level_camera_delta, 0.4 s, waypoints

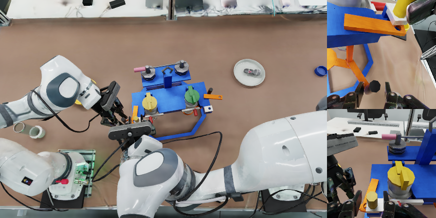R -116 621 177, -14 57 81, 99 1 17, 37. L -198 730 199, 52 78 -35, -18 -30 -94, 36. Camera 934, -2 94 33, 100 2 0

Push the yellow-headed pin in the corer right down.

R500501500500501499463 L503499488497502501501
